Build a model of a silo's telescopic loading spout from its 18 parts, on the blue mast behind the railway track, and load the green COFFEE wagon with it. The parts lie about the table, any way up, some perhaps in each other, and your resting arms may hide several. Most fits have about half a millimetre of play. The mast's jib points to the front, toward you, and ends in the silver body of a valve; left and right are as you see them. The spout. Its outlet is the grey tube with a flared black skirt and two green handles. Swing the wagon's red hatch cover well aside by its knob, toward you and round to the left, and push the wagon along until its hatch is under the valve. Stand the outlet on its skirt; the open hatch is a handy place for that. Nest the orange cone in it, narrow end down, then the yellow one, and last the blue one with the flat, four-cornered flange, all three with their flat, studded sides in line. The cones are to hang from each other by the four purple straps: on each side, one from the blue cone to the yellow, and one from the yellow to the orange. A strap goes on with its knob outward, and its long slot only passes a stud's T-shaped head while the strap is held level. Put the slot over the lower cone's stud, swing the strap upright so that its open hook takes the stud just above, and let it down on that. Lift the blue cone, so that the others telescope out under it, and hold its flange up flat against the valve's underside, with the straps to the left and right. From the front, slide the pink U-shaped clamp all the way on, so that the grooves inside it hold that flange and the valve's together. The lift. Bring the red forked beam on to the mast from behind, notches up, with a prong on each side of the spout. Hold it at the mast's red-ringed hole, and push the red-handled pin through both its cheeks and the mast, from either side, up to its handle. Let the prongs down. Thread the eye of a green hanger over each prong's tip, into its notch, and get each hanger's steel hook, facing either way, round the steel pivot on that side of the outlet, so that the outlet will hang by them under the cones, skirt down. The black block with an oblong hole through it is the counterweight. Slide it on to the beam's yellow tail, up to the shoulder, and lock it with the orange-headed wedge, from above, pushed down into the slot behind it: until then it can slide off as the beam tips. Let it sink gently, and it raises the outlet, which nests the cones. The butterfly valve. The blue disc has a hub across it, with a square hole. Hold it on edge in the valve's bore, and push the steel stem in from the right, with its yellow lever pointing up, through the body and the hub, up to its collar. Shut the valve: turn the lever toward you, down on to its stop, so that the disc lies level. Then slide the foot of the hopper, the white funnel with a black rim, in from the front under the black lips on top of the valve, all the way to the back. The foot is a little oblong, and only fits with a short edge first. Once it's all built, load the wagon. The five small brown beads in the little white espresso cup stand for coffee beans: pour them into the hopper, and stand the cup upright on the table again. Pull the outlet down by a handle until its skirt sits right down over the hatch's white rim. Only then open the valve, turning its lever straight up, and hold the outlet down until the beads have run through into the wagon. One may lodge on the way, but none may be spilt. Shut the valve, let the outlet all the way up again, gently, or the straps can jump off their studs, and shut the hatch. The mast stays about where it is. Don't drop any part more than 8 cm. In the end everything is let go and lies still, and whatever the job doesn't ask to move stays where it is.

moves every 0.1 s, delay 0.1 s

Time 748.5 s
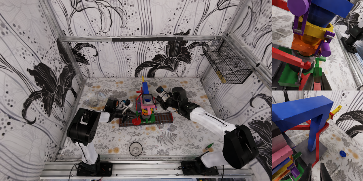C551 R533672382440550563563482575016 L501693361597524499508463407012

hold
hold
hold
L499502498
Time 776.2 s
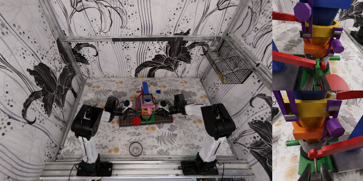C551 R532700369407537503503500600021 L501695368598521505507492401012

hold
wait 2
R508497499
R515494499
R515493500
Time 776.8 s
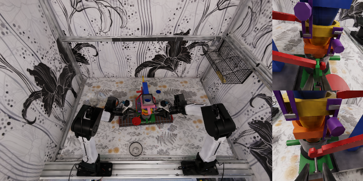C551 R533701369407538502503502600025 L501695368598521505507492401012

R514489500
R511485500504498501500
R510482502505498501500
R510481504506498502500
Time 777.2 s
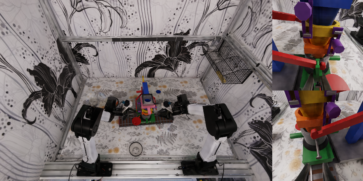C551 R538702368408539502504505600025 L501695368598521505507491401012

R508480504506498502500
R508480503506498502500
R507480503506498502500
R507481503506498501500
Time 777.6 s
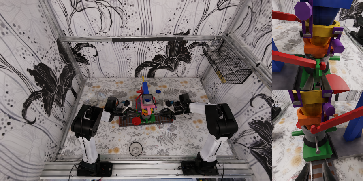C551 R541701368408539502504506600025 L501695368598521505507491401012

R505481503507498501500
R502482503506498501500
R501483503506499502500
R500483504506499502500
